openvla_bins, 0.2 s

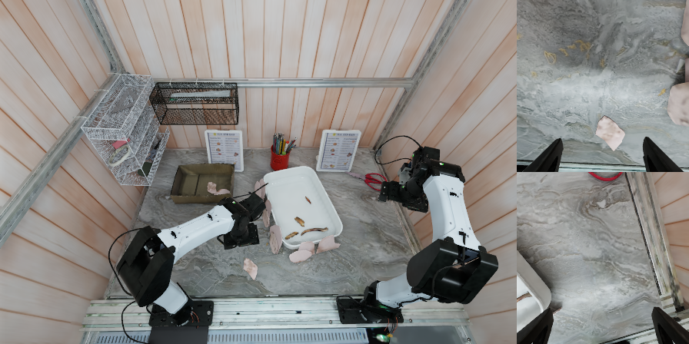R 468 105 784, 9 42 90, 94 27 -22, 94. L -56 255 818, 4 59 80, 99 -14 5, 73. Camera 879, -1 -63 -78

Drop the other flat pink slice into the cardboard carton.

128 128 128 128 128 128 255 140 153 118 125 137 144 200
